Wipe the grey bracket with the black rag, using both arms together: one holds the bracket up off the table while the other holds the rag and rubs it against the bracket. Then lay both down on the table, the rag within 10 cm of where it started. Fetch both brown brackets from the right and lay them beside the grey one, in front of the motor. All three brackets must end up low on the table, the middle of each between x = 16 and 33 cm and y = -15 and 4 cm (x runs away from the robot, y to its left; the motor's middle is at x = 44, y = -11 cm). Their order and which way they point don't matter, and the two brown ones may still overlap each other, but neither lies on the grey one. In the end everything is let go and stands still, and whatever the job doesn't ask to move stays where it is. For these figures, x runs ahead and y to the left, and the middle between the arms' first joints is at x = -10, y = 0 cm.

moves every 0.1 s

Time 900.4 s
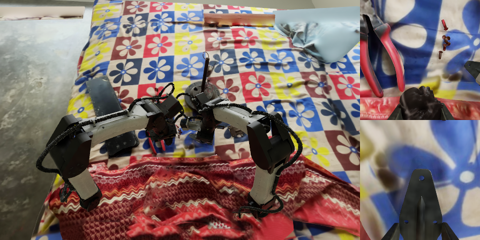C557 R532711361493600502527500596046 L491695355517597520595479521039

R500508500 L500508496496500504490
R500511501 L499506496496500504490
R499512503 L500504496497500503490
R499513504 L500504497497500503490
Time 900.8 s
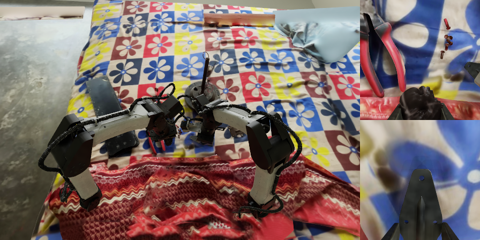C557 R532713360493600501527501596046 L491695355516597519596480521039

R498512504 L500505497497500503490
R498510504 L500505497497500503490
R498507504501500501519 L500505497497500503490
R498505504501500501519 L500504497497500503490
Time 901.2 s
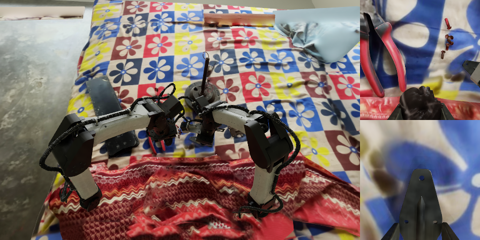C557 R532715360493600502527500596054 L491696355515597518596481521039

R499504503500500500518 L500504497498500502490
R499504503 L499502497
R500504503 L500501497
R499503503 L500501497
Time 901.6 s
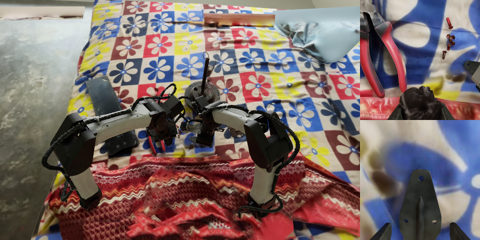C557 R532715360493600502527500596063 L491696355514598517596482522039

R499488503 L500501497
R500474503 L500501497
R503460504501507500500 L499501497
R507449506502512501500 L500501498
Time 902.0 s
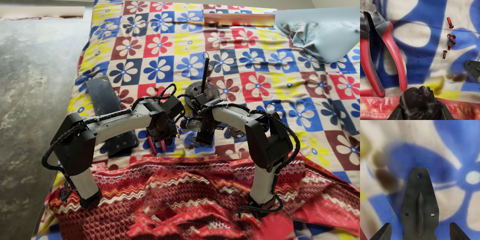C557 R532712361493600501529501596063 L491696355514598517596483522039

R508454504502512501500 L500501498
R513457504502517501500 L500501498
R518463504501522500500
R523469506501527500500 L500501498
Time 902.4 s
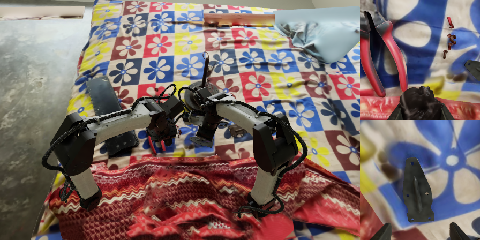C557 R534703361494600502543501590063 L491696355514598517596483522039

R524471508503529500500
R524474508504529500500
R523477509504529500500
R522480509504529501505
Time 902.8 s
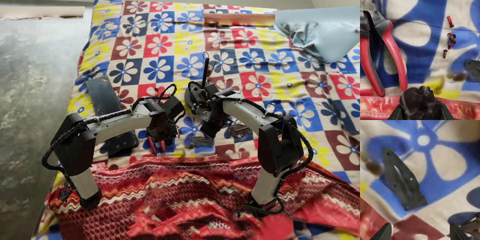C557 R540700363496600504566500575064 L491696354514598517596483521039

R522483509504530501505
R521484509504530500500
R521484508504530500500
R521485507504530500500
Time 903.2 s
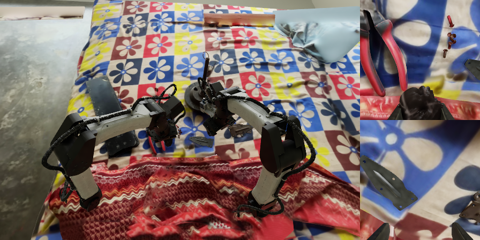C557 R545699365497600506584499554068 L491696354514598517596483521039

R522485507504530500500
R522485506504530500500
R521486506504530500500
R521487505504530499505
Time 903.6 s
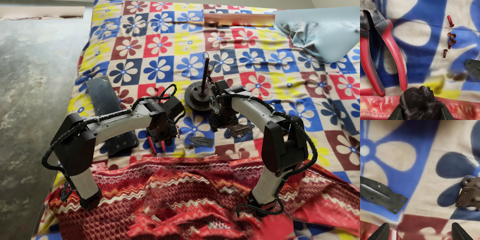C557 R550699367500600507596498529069 L491696354514598517596483521038

R521487505504530499505
R522486505504530499500
R522486505504531499500
R522486505504531499500 L512501499
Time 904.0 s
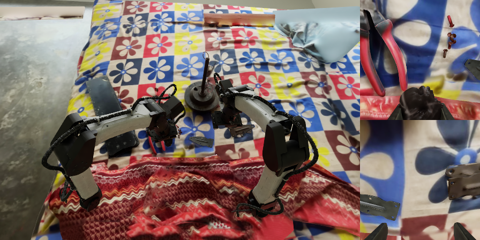C557 R554699368503600508600497501072 L491696354514598516596483521038

R522486506504530499500 L523501498
R521486506504529499500 L537501498
R520485507504527499500 L544499499
R517485507504523499500 L538498500
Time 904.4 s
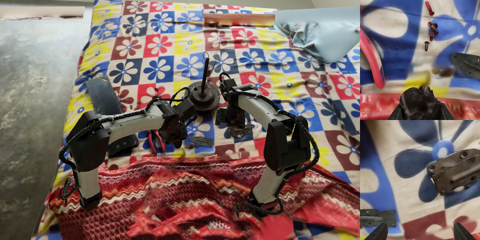C557 R559698368505600507597497475072 L503698353514598515597483519038

R518485508504523499505 L528508501
R519486508504525499505 L520518502
R522487509503528498500 L512525504502498501490
R523488509503530498500 L510526507503498499490
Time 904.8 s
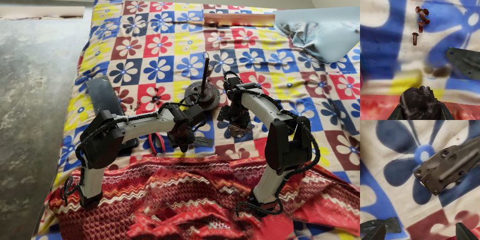C557 R562697370507599508588498453077 L508704350511599512597487521038

R523489508503530498500 L508523510504498497490
R523493507501530498500 L505525510504498497490
R524495506500530498500 L504520509504499498490
R524495507500530498500 L504513509504499499490
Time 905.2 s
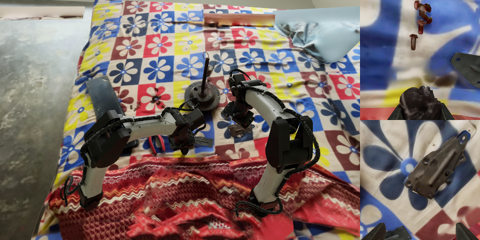C557 R567695372509599508572499431077 L509710351512599512597486521038

R525495506500530498506 L504505509504499498490
R525495506500530498506 L504502509504499498490
R526496506500530498500 L503502508504499499490
R527498505500530497500 L502503508504499499490
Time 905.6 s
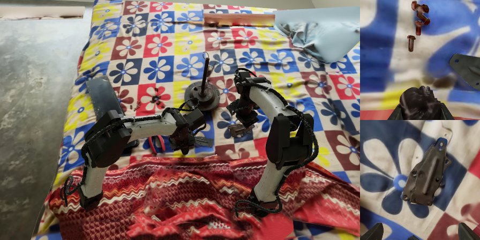C557 R572695374510599506553500415082 L509710351512598512597485521038

R526503504500528497500 L502503508504499499490
R524507504499525498500 L502503508504499499490
R520507504499520498500 L501503507503499499490
R515508504500513498500 L501503507503499499490
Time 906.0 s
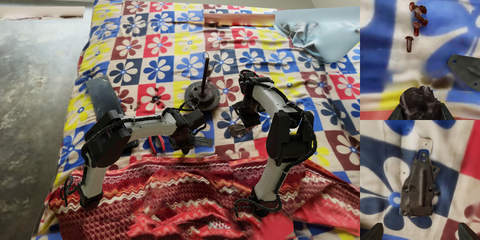C557 R577698374512599502529498404082 L510710351513598513596484521038

R511506505501508498500 L500503506503499500490
R509506505501504498500 L499503506
R509509505501503497500 L499503506
R509512503500502497500 L499503506
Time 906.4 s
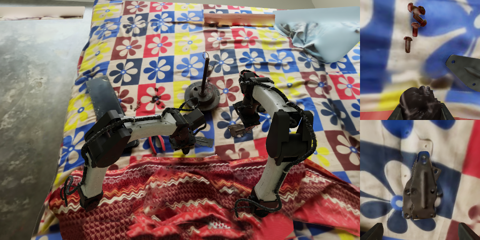C557 R577699375512599503526500403082 L510710351514598513596484521038

R509515502499502498500 L499503506
R509513502 L499503506
R509510502 L499503506
R509506502 L499503505
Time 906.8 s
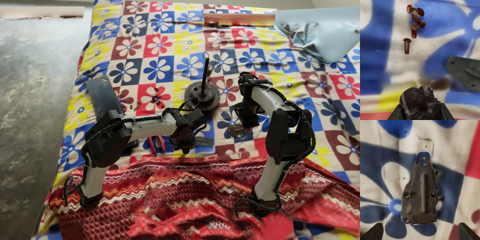C557 R578701375512599503526499403082 L510711352514598514596484521038

R509505501 L498503504
R509505501 L498502503
R509505501 L499501502
R509505500 L499500502
R509505500 L499500502
R509505500 L499501502
R509504500 L499501502
R509504500 L499500502
R509504500 L499500502
R509504500 L499500502
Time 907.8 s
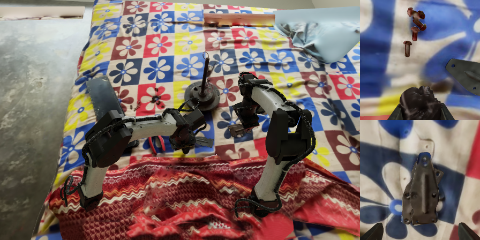C557 R578702376512599503525500403082 L510711352513598515596484521038

R509504500 L499500502
R507504500 L499500502
R505504500 L499500502
R502502501
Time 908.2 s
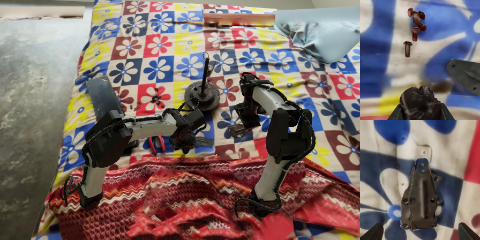C557 R579702376513599502524499403082 L510711353513598515596484521038

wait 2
L500503501
L500506500
L500509500
L499511500
